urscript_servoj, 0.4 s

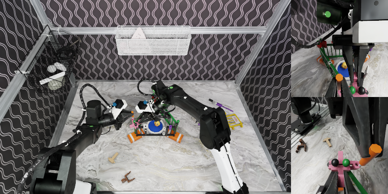R joints 34 134 118 -61 -59 -74, 327 90 150, -37 78 -50, 91 43 0, 10. L joints -5 82 39 17 55 22, 342 135 189, 44 -86 -25, -89 -45 -2, 9. Camera -125 56 891, 63 1 -78, 0 -100 -1
servoj([0.6001, 2.3337, 2.0616, -1.0621, -1.0298, -1.2872]) # right
rq_move(229) # right
servoj([-0.0838, 1.4274, 0.6819, 0.3010, 0.9647, 0.3835]) # left
rq_move(231) # left

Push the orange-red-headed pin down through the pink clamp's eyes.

rq_move(255) # right
servoj([-0.0827, 1.4284, 0.6725, 0.2919, 0.9692, 0.3773]) # left
rq_move(255) # left
